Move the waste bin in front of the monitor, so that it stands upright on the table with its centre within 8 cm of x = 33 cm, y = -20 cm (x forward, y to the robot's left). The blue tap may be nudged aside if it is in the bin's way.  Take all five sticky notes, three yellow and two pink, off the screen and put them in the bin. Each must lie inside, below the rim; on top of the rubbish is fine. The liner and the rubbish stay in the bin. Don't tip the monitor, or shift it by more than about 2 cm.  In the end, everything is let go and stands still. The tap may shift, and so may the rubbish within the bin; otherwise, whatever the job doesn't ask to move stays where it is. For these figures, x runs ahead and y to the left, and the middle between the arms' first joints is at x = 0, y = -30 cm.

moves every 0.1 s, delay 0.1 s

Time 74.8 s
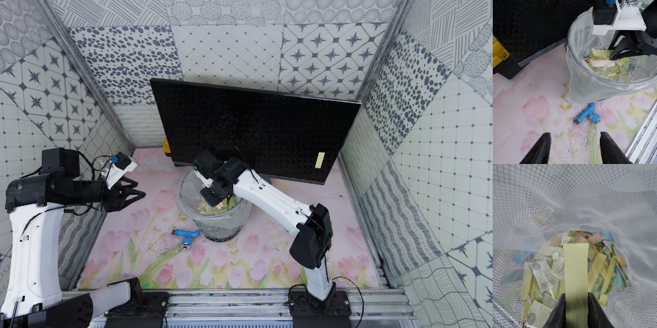C551 R467672350471591530571500570021 L416640338554569549567499426045

R505516496496500496510
R505516496496500496500
R506516496496500495500
R506516496496500495500
R505514496496500496500
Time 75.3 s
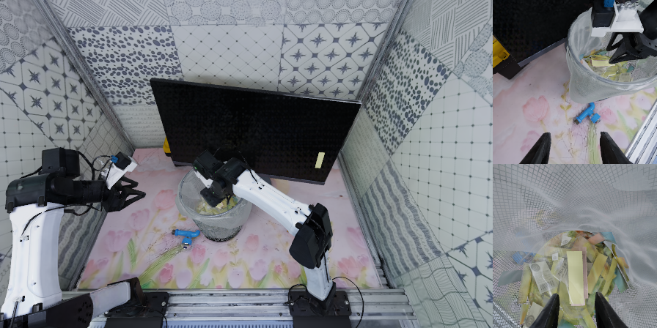C551 R466673351471591529571500571034 L416640338554569549567499426045

R505510496497500497500
R504505497
R503501498
R501499499
hold
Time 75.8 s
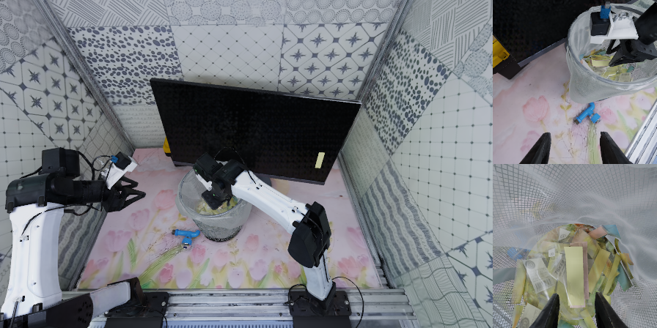C551 R468676350475593527571499571034 L416640338554569549567499426045

hold
hold
R500498500
hold
hold
R500498500
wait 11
R501487499501501501500
R502476498503501503500
R504453496505503505500
R505434495508504508500
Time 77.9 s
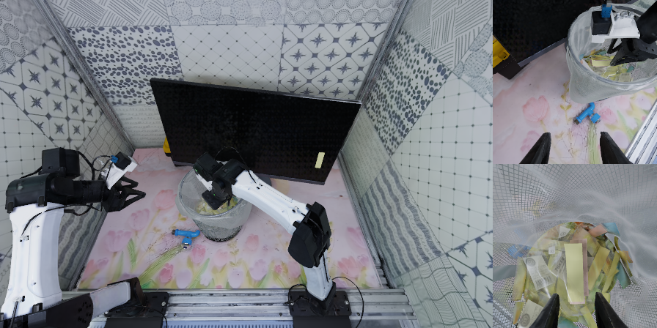C551 R468675349475593526571499571034 L416640338554569549567499426045

R515422495512507509500
R526424494513509509500
R537444495513511506500
R541461500513512505500
R541477505513513504500
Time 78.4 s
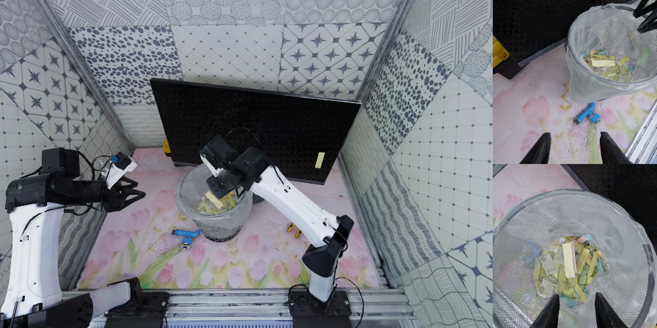C551 R476648347465584542576499565034 L416640338554569549567499426045

R540486512514514504500
R539488517515515505500
R537487518516514506500
R538486519517514506500
R538486519518514507500
